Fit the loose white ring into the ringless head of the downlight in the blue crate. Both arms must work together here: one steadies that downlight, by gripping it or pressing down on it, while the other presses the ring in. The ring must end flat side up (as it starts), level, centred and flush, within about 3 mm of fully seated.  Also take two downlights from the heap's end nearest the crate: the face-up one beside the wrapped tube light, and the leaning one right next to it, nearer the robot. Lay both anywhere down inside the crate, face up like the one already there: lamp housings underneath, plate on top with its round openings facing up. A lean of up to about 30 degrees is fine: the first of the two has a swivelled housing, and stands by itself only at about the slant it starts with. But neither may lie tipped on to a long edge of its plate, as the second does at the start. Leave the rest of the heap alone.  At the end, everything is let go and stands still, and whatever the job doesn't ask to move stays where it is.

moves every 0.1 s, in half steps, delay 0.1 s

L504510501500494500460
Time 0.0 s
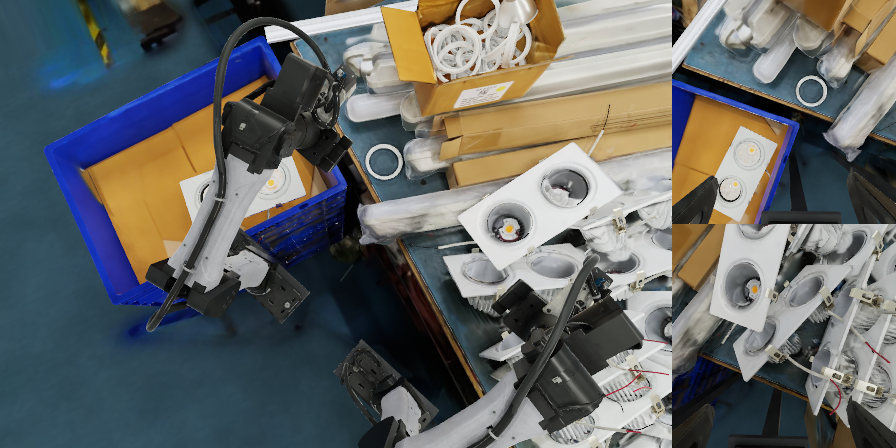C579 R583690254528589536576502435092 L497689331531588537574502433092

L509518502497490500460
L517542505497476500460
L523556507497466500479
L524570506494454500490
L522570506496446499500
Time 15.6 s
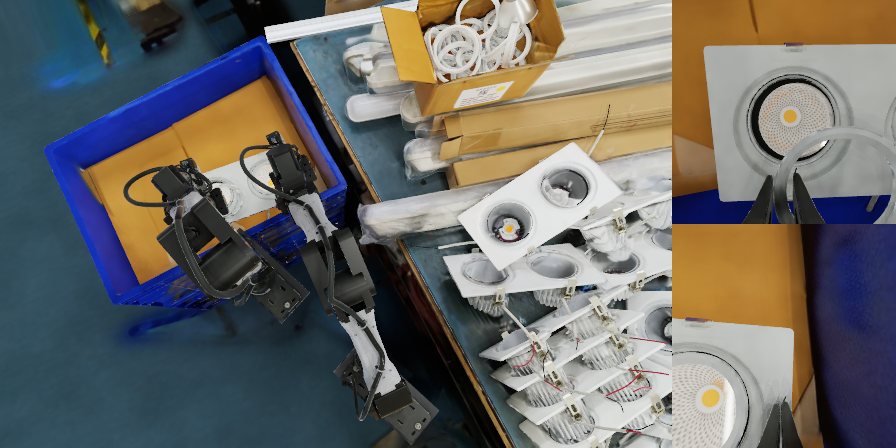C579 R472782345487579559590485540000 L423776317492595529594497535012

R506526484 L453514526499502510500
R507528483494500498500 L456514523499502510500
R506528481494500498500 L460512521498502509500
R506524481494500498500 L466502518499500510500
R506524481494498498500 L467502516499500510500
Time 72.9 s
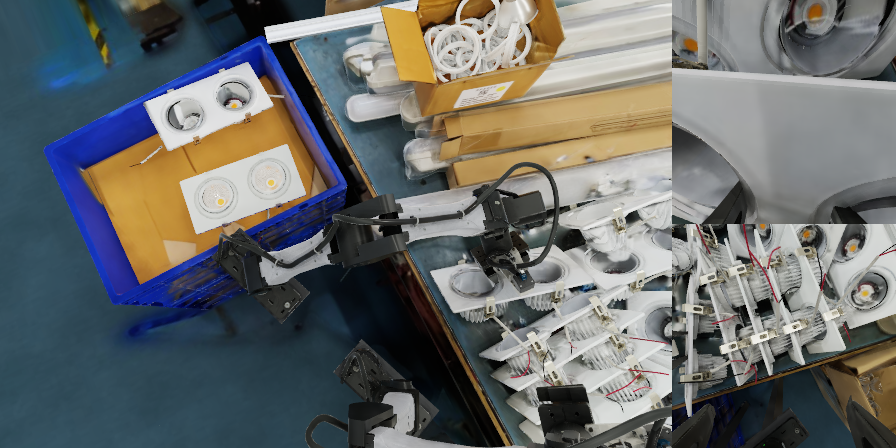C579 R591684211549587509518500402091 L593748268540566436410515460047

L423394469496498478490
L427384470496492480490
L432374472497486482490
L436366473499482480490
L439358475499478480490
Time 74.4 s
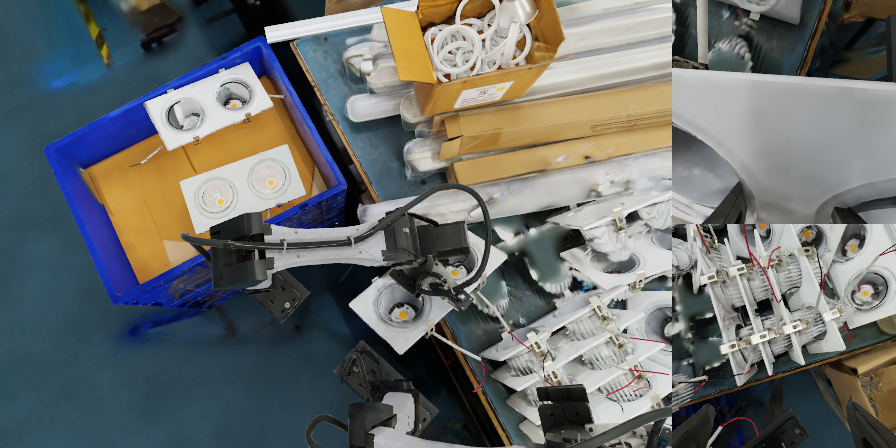C579 R591684211549587509518500402091 L549731267536589473434504425046

L500354527514466475490
L478362534514460481490
L473368543511454478490
L463384550507450474490
L455400557505448473490
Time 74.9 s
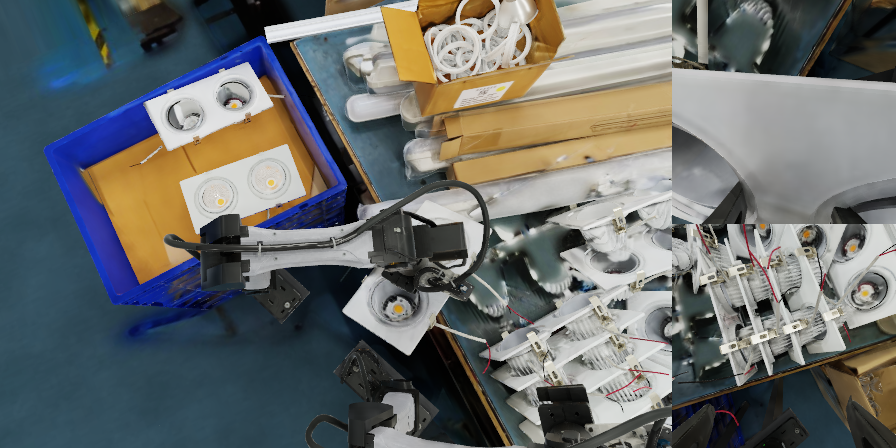C579 R591684211549587509518500402091 L542722272531594488450506414046

L447414560503448473490
L436432563503448479490
L427450561500448484490
L430454558500448484490
L433454558502448483490
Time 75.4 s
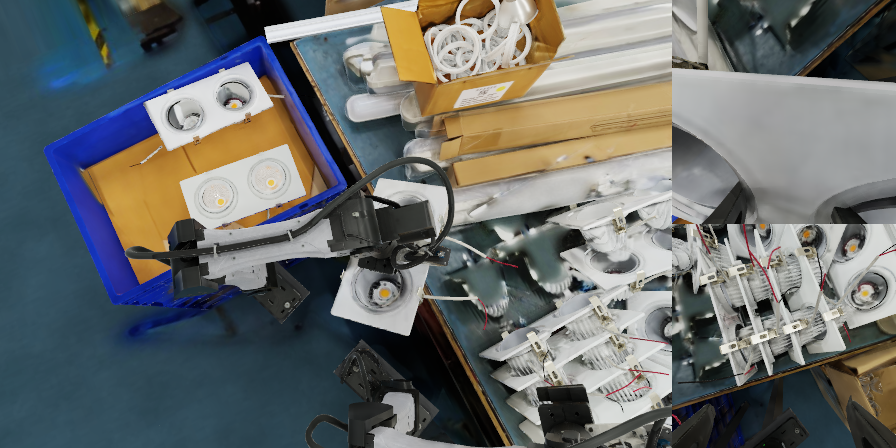C579 R591684211549587509518500402091 L526717283531595499482504402046

L433454558505450483490
L431458560506450484490
L430462558506452487490
L430464558506452487490
L431466557508454488490
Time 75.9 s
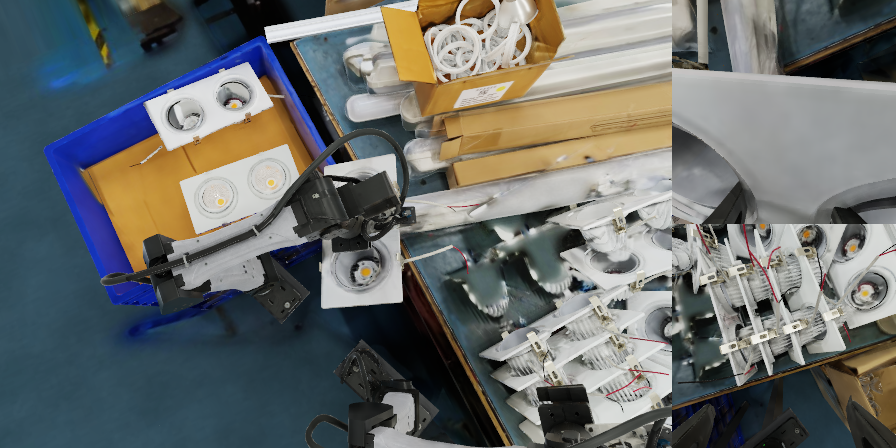C579 R591684211549587509518500402091 L511716293526596505515502401046

L454466540509468487490
L460468534509472487490
L462470533509474487490
L458472532509474490490
L470472525511482488490
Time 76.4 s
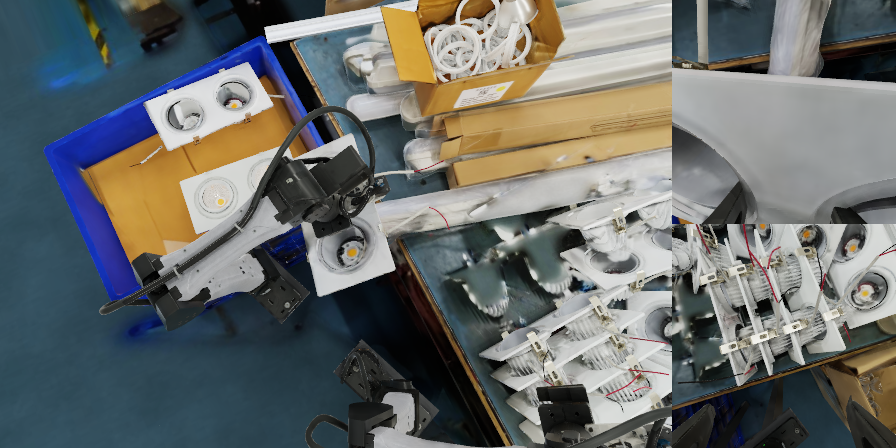C579 R591684211549587509518500402091 L501716300522597509536500407046

L476472521512486487490
L477472520513486488490
L478470518512488489490
L481472515512490489490
L483472517512492489490
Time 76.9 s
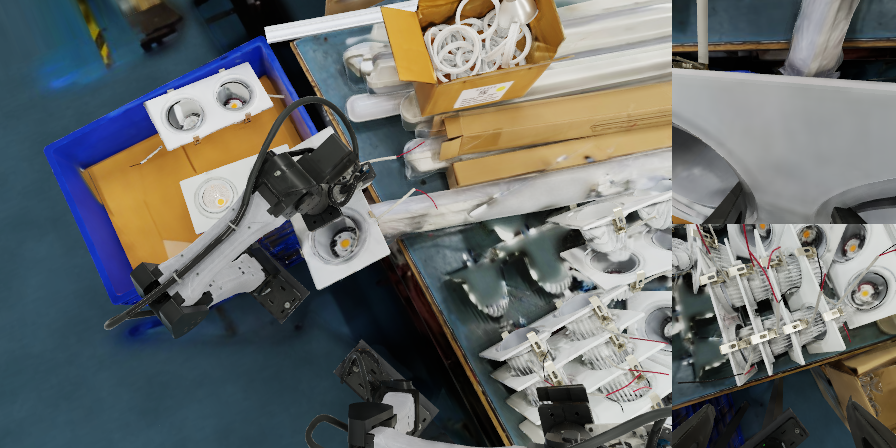C579 R591684211549587509518500402091 L497716303520598510545500411046

L484470518513492488490
L485472514515494489490
L489472512515496489490
L492472509515498489490
L492472509515498489490
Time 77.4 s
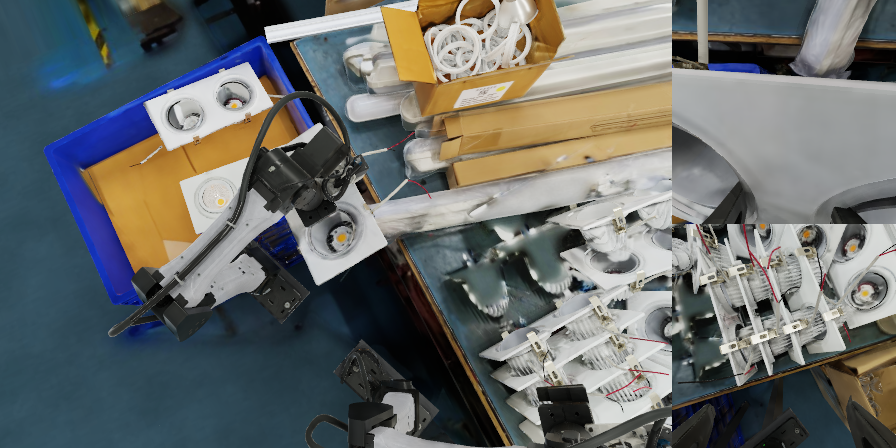C579 R591684211549587509518500402091 L494716305519598511550500413046

L495472506515500489490
L495472506515500489490
L495472506515500489490
L495472506515500489490
L496472504515502489490
L496472504515502489490
L496472504515502489490
L498472506515500489490
L498472506515500489490
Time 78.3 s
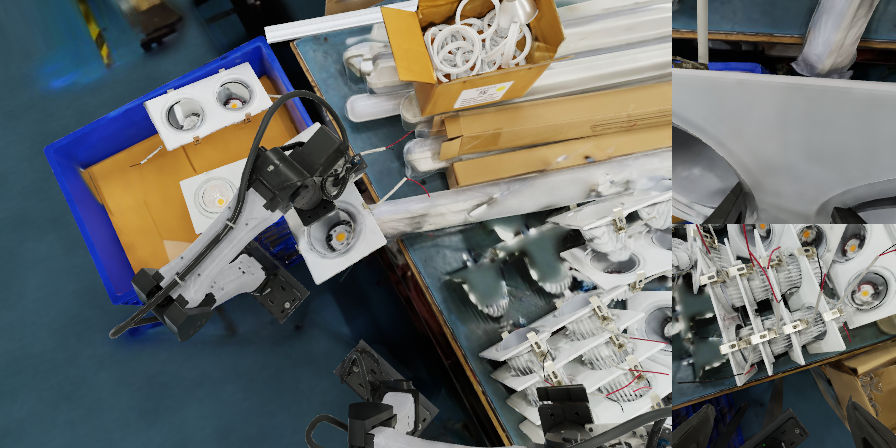C579 R591684211549587509518500402091 L494716305518598511550500414046

L498472506515500489490
L496472504513500488490
L498472506513500488490
L490472515515500489490
L483472522515500492490
L466474542515502495490
L454474558518502497490
L448476571518506500490
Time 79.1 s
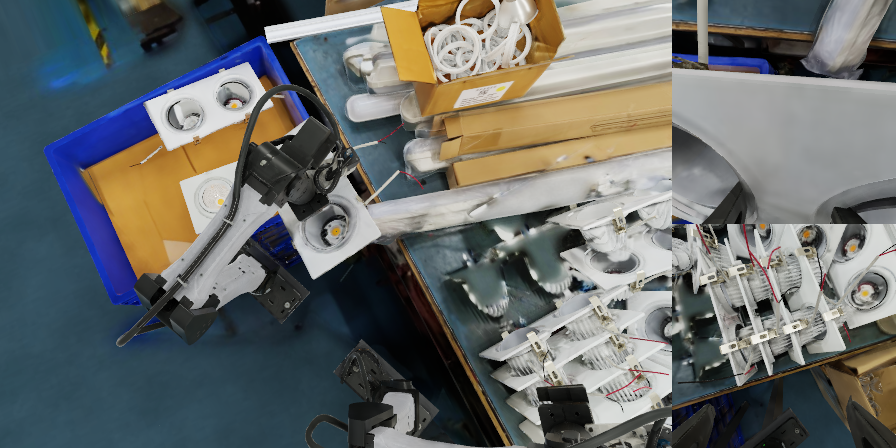C579 R591684211549587509518500402091 L489716309518598511554500416046

L448472577520510502490
L451468580523512501490
L453460584527512500490
L453458587528512498490
L452460588528512501490
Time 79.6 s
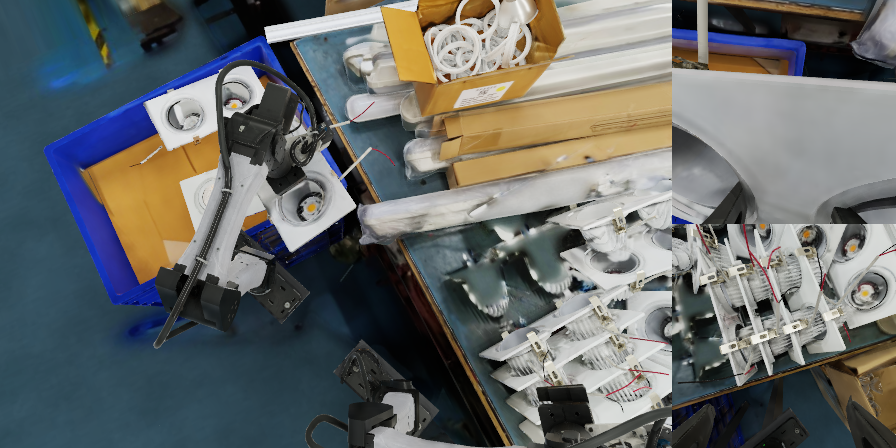C579 R591684211549587509518500402091 L476719322512599510556502417046

L449460585527512503490
L444460581527510505490
L440458580526510507490
L429460565525508508490
L418460553523508513490
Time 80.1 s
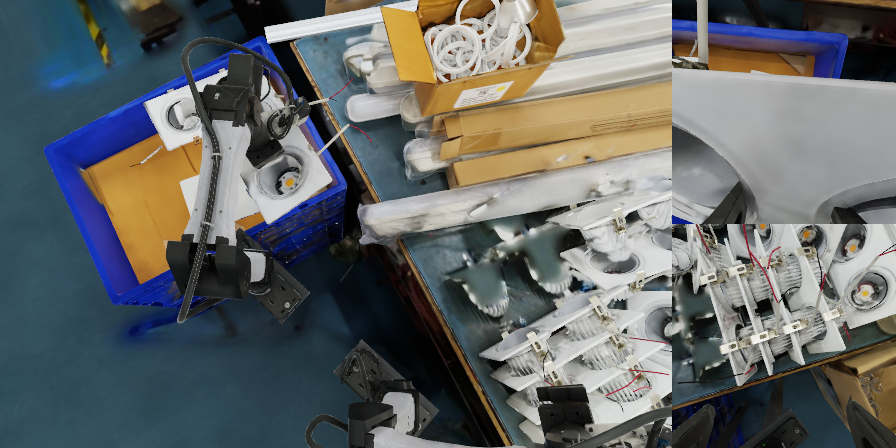C579 R591684211549587509518500402091 L464721335509599511555504417046

L412460542522508514490
L407460535521510516490
L404460530519510517490
L402462526520510520490
L401460525518510522490
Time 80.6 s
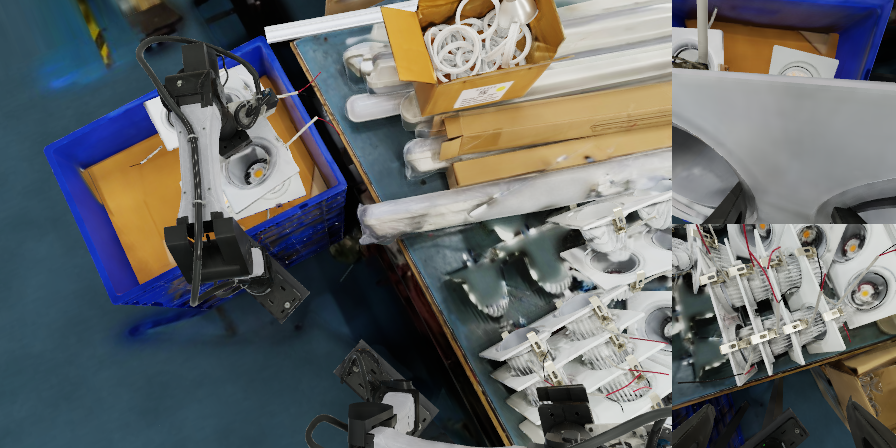C579 R591684211549587509518500402091 L447722338505599510556505417046

L398460525517508523490
L395460525516508525490
L394462521517508526490
L393462515516508527490
L392460511513508528490
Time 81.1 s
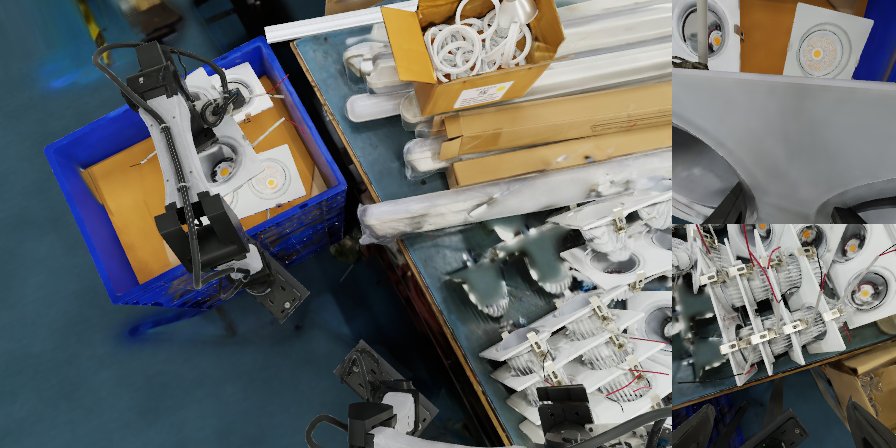C579 R591684211549587509518500402091 L429724340499600508555508417046

L392460501512506529490
L391460494512506532490
L393458485511504533490
L392458480509504535490
L392460477506504535490
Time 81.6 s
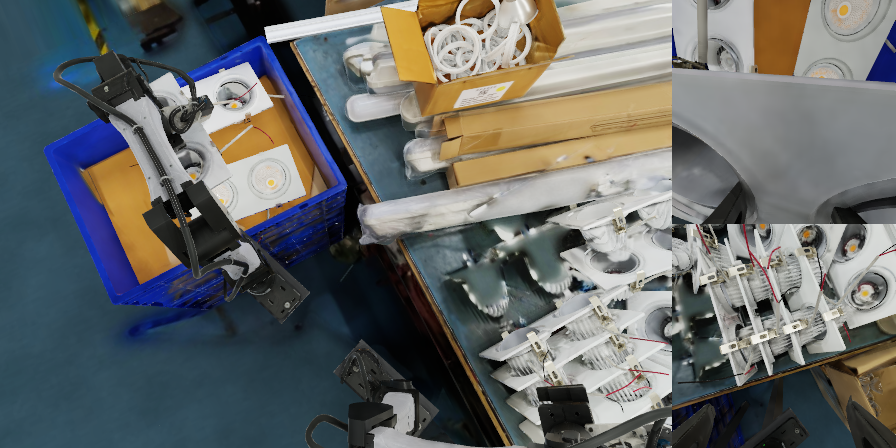C579 R591684211549587509518500402091 L413726337492599508554511417046

L391462473506504535490
L392466468504504535490
L392466466502502537490
L396468461498502536490
L397470457496502534490
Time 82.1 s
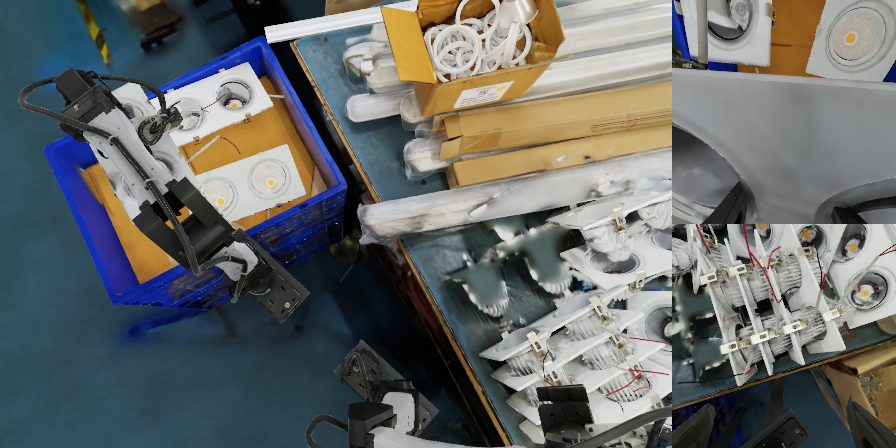C579 R591684211549587509518500402091 L396727333481598509554518418046

L395472455496500534490
L395470455495500536490
L397468454495500536490
L397466454492500536490
L395464453492500536490
